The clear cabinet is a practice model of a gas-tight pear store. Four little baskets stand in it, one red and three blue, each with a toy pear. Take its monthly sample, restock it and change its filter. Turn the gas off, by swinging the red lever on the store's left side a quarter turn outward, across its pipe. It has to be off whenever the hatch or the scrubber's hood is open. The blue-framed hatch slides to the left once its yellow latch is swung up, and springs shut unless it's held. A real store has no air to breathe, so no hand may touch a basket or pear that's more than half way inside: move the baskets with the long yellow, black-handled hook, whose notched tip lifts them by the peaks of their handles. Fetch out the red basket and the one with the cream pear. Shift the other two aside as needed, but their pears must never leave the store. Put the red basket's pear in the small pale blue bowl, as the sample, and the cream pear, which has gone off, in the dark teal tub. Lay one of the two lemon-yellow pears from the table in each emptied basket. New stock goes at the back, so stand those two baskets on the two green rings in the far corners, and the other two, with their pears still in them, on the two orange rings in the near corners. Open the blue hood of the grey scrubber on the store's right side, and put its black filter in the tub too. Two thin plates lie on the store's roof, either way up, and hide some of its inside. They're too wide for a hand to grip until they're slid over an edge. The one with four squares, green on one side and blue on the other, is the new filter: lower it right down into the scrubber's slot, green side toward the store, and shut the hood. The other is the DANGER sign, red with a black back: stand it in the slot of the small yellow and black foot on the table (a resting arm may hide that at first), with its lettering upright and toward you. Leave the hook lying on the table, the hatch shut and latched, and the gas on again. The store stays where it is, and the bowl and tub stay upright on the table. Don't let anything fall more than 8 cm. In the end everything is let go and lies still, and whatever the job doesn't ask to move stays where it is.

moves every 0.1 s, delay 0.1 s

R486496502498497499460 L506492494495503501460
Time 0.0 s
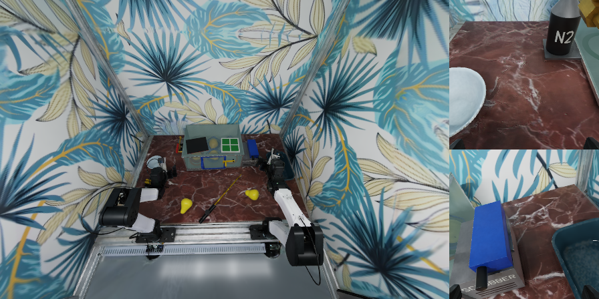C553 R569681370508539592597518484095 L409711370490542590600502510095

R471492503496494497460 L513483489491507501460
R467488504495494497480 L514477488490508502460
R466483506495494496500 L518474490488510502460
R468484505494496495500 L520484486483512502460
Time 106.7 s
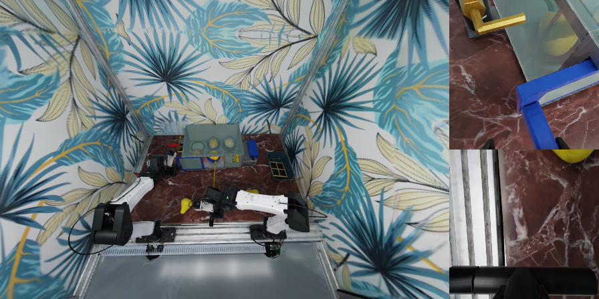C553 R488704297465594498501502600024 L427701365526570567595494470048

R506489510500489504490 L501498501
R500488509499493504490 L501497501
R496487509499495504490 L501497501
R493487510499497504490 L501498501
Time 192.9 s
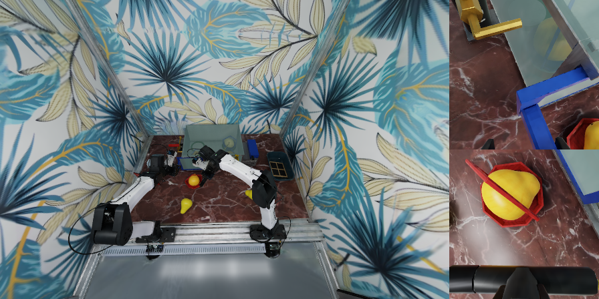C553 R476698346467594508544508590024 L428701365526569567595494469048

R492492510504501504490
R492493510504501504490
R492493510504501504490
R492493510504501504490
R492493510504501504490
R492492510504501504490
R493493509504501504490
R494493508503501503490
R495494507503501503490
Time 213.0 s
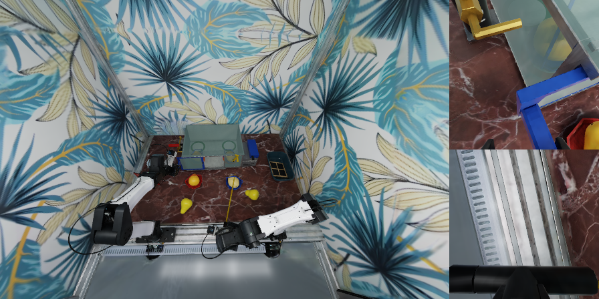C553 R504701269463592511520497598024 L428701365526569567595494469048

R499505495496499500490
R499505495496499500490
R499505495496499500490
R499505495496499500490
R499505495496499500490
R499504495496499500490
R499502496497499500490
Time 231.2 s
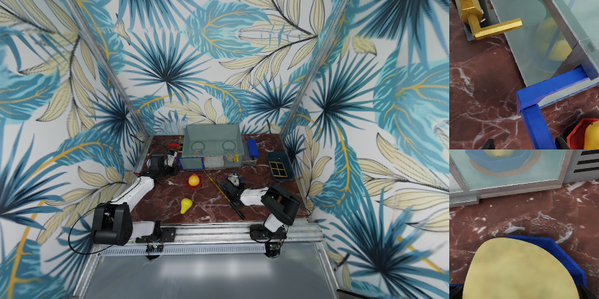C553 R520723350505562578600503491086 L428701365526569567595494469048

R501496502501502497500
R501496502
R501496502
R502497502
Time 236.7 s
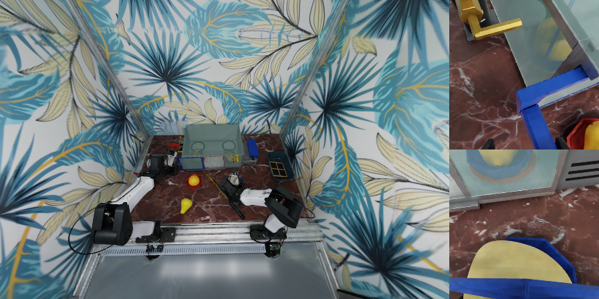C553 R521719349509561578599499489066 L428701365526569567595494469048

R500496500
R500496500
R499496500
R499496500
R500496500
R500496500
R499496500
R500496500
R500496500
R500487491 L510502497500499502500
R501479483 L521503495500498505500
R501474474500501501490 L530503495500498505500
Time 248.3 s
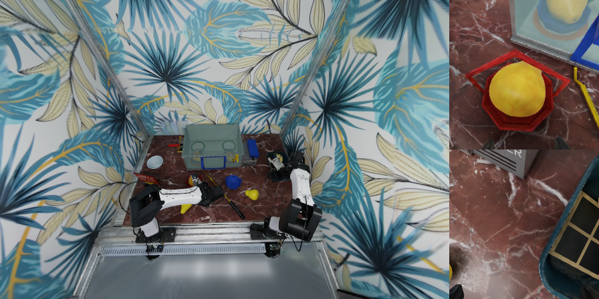C553 R580696352480588542585494553091 L463709337465563569588497547048

R467510467497478505500 L493502501
R465510466497477505500 L492502500500500504500
R463511465497475505500 L491502500500500504500
R466510468497478505500 L490502499500500505500
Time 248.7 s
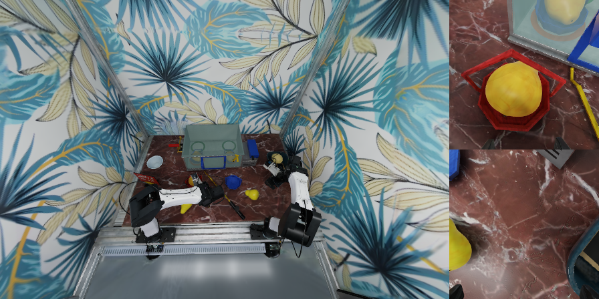C553 R574699343474590534573495568091 L464709337466563570588495548048

R466511465497477505500 L489503499499500505500
R465512463497476505500 L488503498499500506500
R468511466497479506500 L488503498499500506500
R471509465496481505500 L488503498499500506500
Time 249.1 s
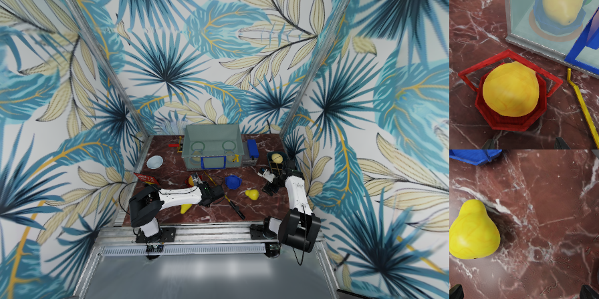C553 R567704335470592525558497581091 L465709337467563570588494548048

R475507467496483504500 L488503498499500506500
R475508467495483504500 L487503498499500506500
R479507468495485503500 L487503498499500506500
R484506474495489503500 L487504498499500507500
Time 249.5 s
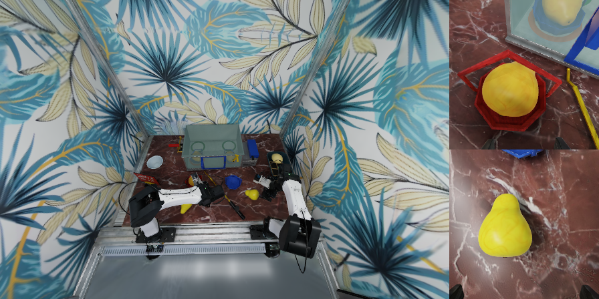C553 R562706328467593518545499589091 L465709337467563570588493548048

R486504478496492503500 L487505497498500507500
R488503481496493504500 L487505497498500507500
R489503487498495505500 L487505498498500507500
R491502492499496505500 L487505497498500507500
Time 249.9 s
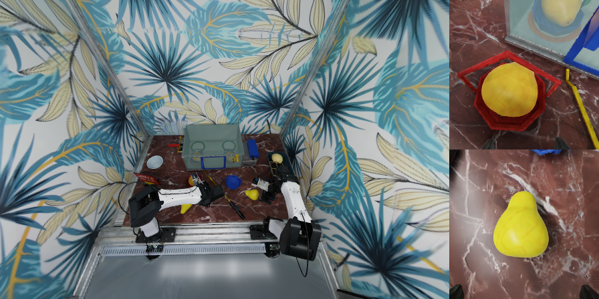C553 R560707324468593514539499592091 L465709337467563570588493548048

R491501494499497505500 L487505497498500507500
R492500497500498505500 L487505497498500507500
R493500500501498505500 L487505497498500507500
R493500502501498505500 L487505497498500507500
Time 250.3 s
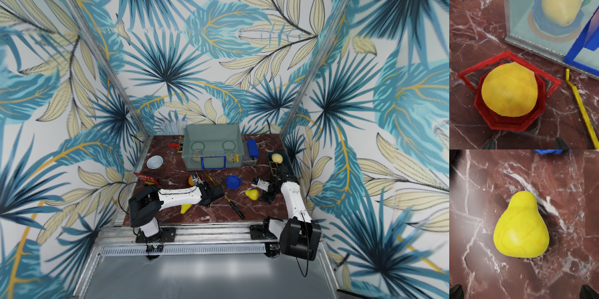C553 R560707325468593515538499592091 L465709337467563570588493548048

R493500501501498505500 L488505497498500507500
R492500499501498506500 L488505497498500507500
R492499498500498506500 L488505497498500507500
R491499496500498506500 L488505497498500507500
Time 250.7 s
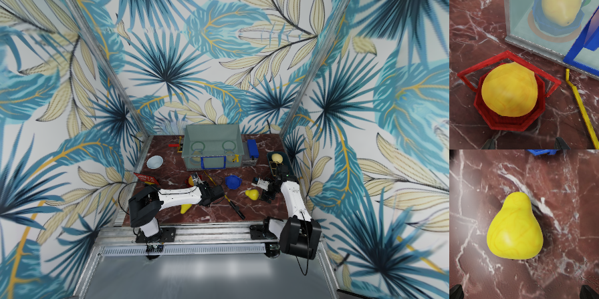C553 R560708326468593516538497592091 L465709337467563570588493548048

R490499495499498506500 L488505497498500507500
R490499495499498506500 L489504497499500507500
R491499495499498506500 L492503498499500505500
R491499495499498506500 L495502500500500504500
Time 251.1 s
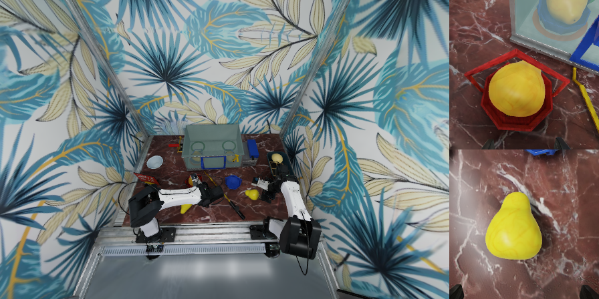C553 R560708326468593516538497592091 L463709337465563569588496548048

R491499495499498506500 L496501501
R491499495499498506500 L497501501
R491499495499498506500 L497501501
R491499495500498506500 L497501501
R490499495500498506500 L497501501
R490499495499498506500 L498501501
R490499494499498506500 L497501501
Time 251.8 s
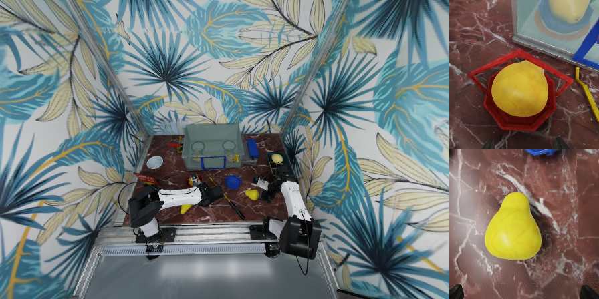C553 R560708327468593517538497592091 L462709336464563569588498548048

R491499494499498506500 L498501501
R491499494499498506500 L498501501
R491499494499498506500 L498501501
R482508496500501508500 L491508513502503502538
R474517498502505509500 L485515524503507502538
R472520498502506510500 L485514528504507501520
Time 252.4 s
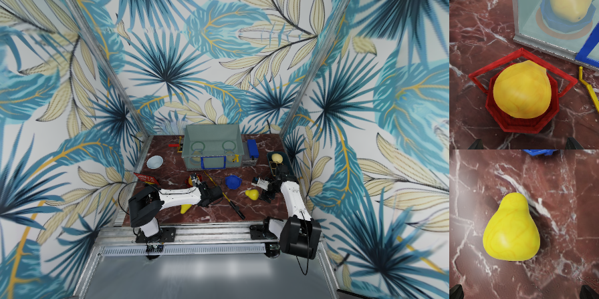C553 R560709327468593517539496592091 L460712337463563568588501547075

R476522500500506508500 L496513529504507498500
R482521504499505507500 L507512527503506496500
R484522503498503506500 L506516522502505496500
R488518500498502505500 L505515516500504497500
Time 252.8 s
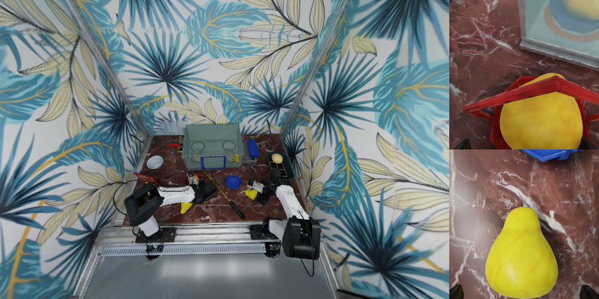C553 R554717326466593518543498590091 L453718343464562570590503543085

R490514501499501504500 L505516514500503496500
R490512502500500504500 L505513515500502495500
R490513500500499503500 L505512515500501494500
R490512498500499503500 L505511513500501494500
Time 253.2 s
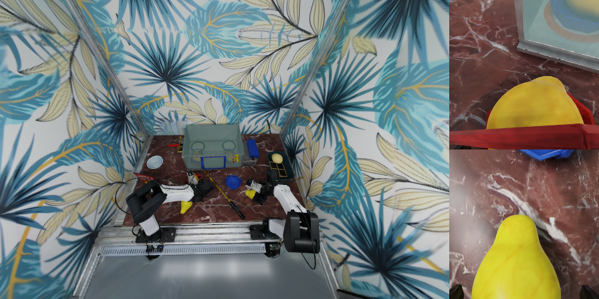C553 R553722328467593518544498590091 L452722347464562570590504542085

R491509497500499503500 L506510511500502494500
R493506497499499504500 L507508507500502495500
R493504495498499504500 L508506505500502496500
R493503493498499504500 L508501504501501497500
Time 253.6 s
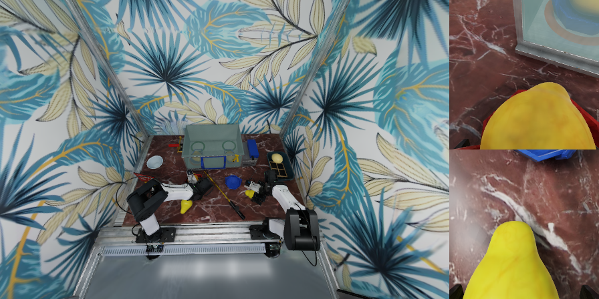C553 R552724329467593519543496590091 L451724349466563570591502542086

R493502493498499504500 L508498504501501497500
R493502492498499504500 L508495505502500497500
R493502492498499505500 L508493505503500498500
R493502491497499505500 L508493505503500497500
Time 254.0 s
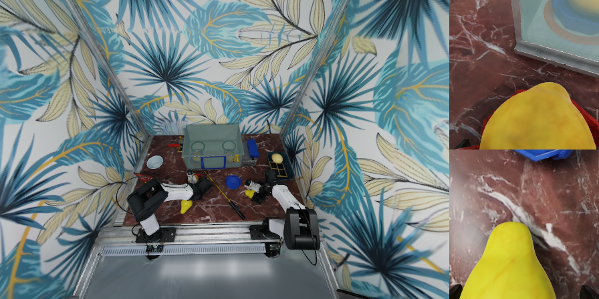C553 R552724330468593520544496590092 L451724349466563570591502542086

R493502491497499505500 L508492506503500497500
R493502491497499505500 L508492507503500497500
R493502491497499505500 L508492507503500497500
R493502491497499505500 L508492507503500497500
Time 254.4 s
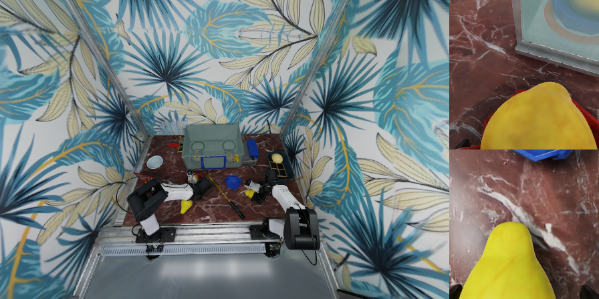C553 R552724330468593520544496590092 L451724349466563570591503542086

R493502491497499505500 L509493507503500497500
R493502491498499505500 L509492507504500496500
R494501493498499504500 L509493507504500496500
R495499496 L508493506504500496500
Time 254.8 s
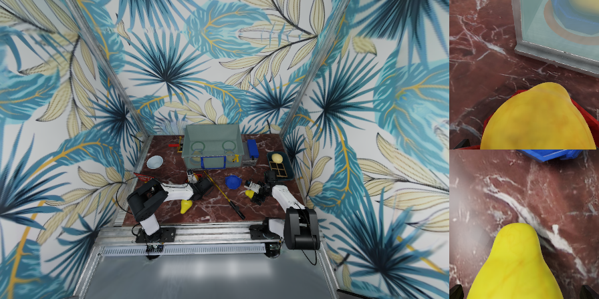C553 R551725328466592518543498590092 L451724349466563570591503542086

R496498499 L508493506503500497500
R497498499 L507493506503500497500
R498498499 L507493506503500497500
R498498499 L508493506503500497500
R498498499 L508493506503500497500
R498498499 L508493507504500496500
R498498499 L508493507504500496500
R497498499 L508493507504500496500
R497498499 L508493506503500497500
R498498499 L508493506503500497500
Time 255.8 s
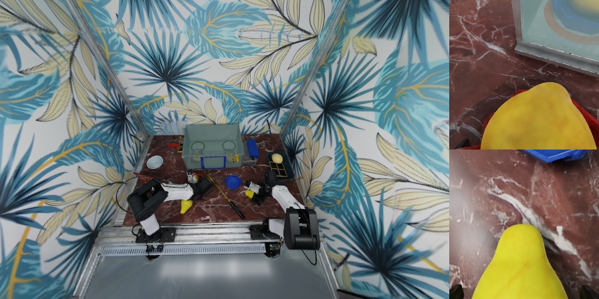C553 R551725328465592518543499590092 L451724349466563570591503542086

R499498499 L507493506503500497500
R499498499 L507494505503500497500
R498498499 L507494505503500497500
R498498499 L507494505503500497500
R498498499 L506494506503500497500
R499498500 L506494506503500497500
L506494505503500497500
L506494505503500497500
R499498500 L506494505503500497500
R498498500 L506494505503500497500
R499498500 L506494505503500498500
L506494505503500498500
L505495505502500498500
L504495504
L504496504
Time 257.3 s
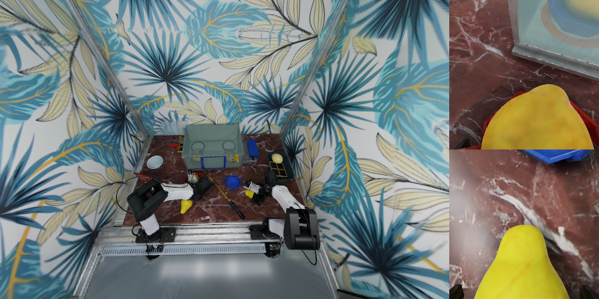C553 R551725328464592518543500590092 L452723350466563570591502542086

L504496503
L504496503
L503496503
R500499501 L503496503
R500499502 L503496503
R500499502 L504496503502500498460
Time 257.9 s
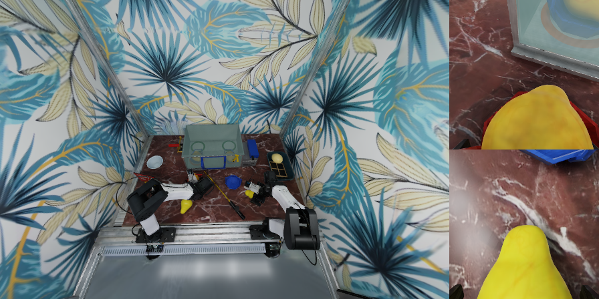C553 R551725327464592517543500590092 L452723350466563570591501542086

R500499502 L503496503502500498460
L504497503501500498460
L504498502501500498460
L504498502501500498460
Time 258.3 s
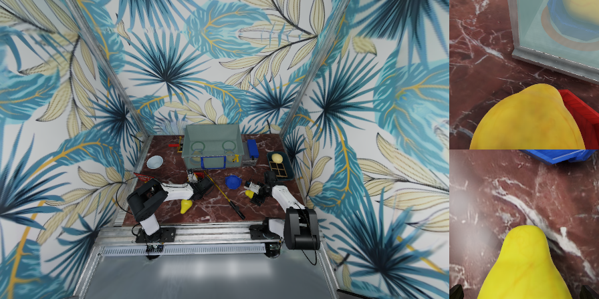C553 R551725327464592517543500590092 L452723350466562571590501543064

L504498502501500498460
L504498502
L504498502
L504498502
L503499501
L504490499501500498490
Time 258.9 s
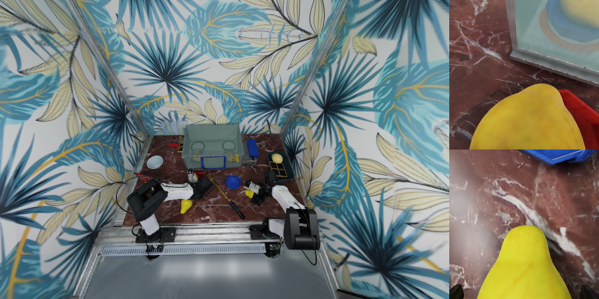C553 R551725327464592517543500590092 L452722351466562571590500543064

L505482498502500497490
L504484495501500499490
L501491492499500500490
L497499493498500502490
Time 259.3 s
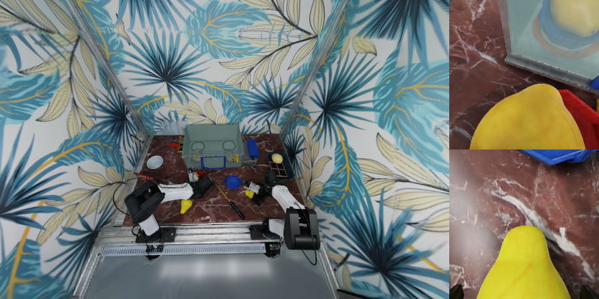C553 R551725327464592517543500590092 L454718351468561573591497542064

L495501494498499503490
L496500496
L497500497
L497500497
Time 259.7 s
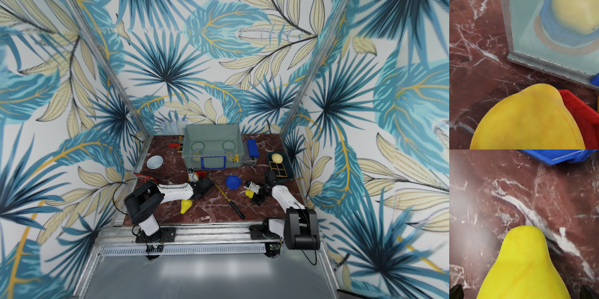C553 R551725327464592517543500590092 L454718350467562572591499542064

L497500498
L498500498
L498500498
L498500498
L498500498
L498500498
L498500498
L498499499
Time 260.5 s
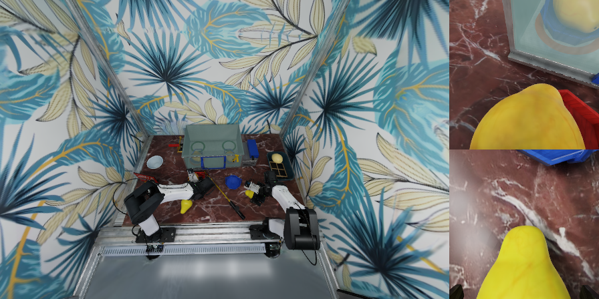C553 R551725327464592517543500590092 L454718349467562571591499542064

L498499500
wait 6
L493502499
L488504497
L485506496
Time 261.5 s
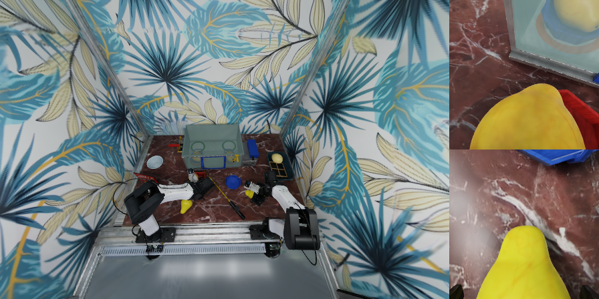C553 R551725327464592517543500590092 L454719349467562571591500542064

L486506496
L489506498500501500490
L491506497
L491507496499501500490
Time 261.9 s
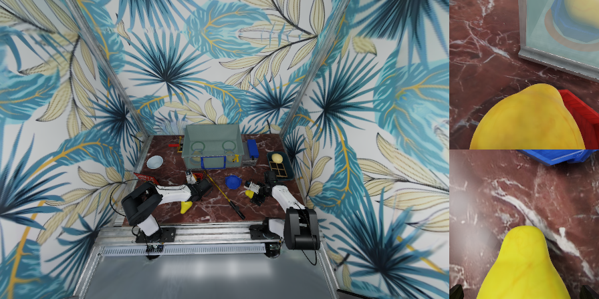C553 R551725327464592517543500590092 L450720347467562571591500542064

L494506497
L498505500
L502505500500500499490
L501506500
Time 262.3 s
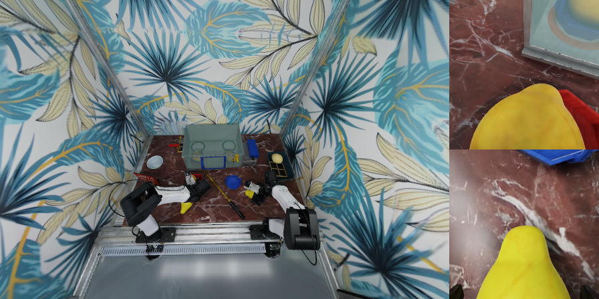C553 R551725327464592517543500590092 L450721347467562572591500542064

L501506500
L500506500
L500506500
L499506500
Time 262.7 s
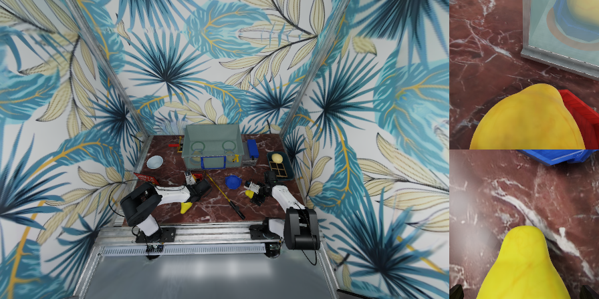C553 R551725327464592517543500590092 L450720347467561572591499542064

L499506500
L500506500
L500506500
L500506500
L499506500
L499506500
L500506499
L500506499
L499506499499500501522
L499506500499500501522
L499506500499500500519
L499507500
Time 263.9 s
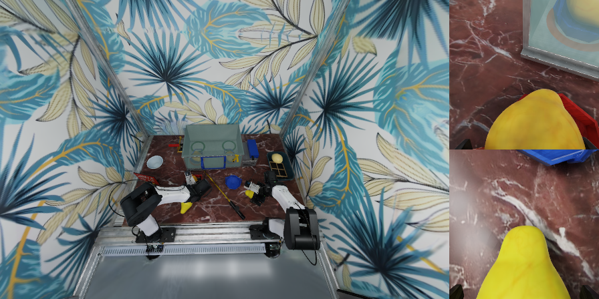C553 R551725327464592517543500590092 L450720347467561572591499542084

L499507499
L499507499
L499507498
L499507498
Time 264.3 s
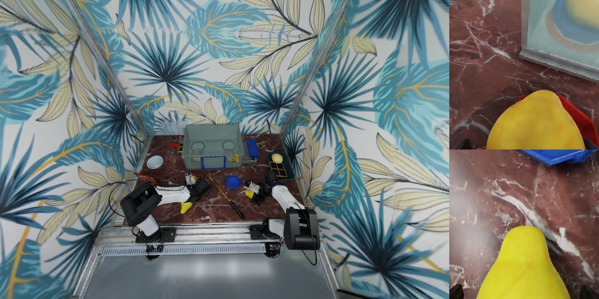C553 R551725327464592517543500590092 L450720348468561572591498542085

L499507498
L498507498
L498507498
L500495491498499501500
L502483484499499502500
L505477479
L504476476
L505486477497498505500
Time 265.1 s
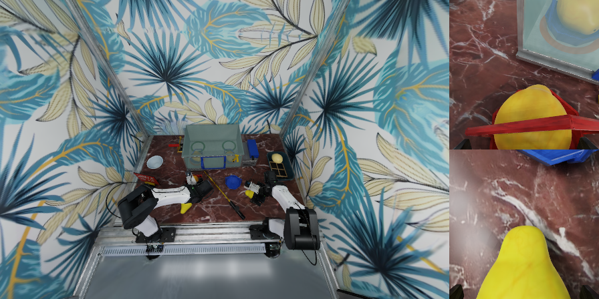C553 R551725327464592517543500590092 L453714344469560574591496542085

L506495477495498508500
L509498482496498507500
L506502486496498506500
L503502490497498505500
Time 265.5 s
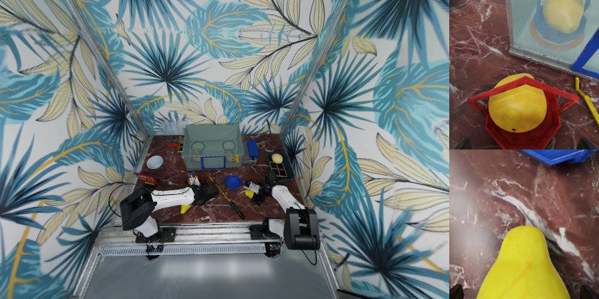C553 R551725327464592517543500590092 L459709340468560574591497541085

L502502493498498504500
L502502494498499504500
L502504495498499504500
L502504495498500504500
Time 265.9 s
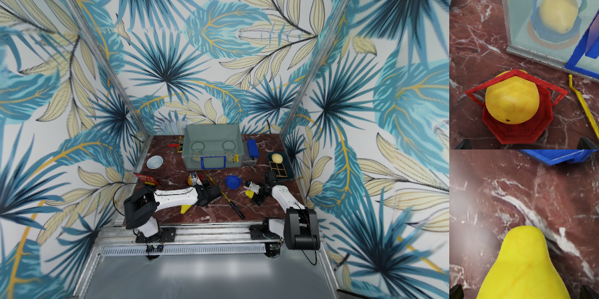C553 R551725327464592517543500590092 L462707338467560573590497543085

L501505496498500504500
L498506496497500504500
L496511496496500503500
L495514496495500502500
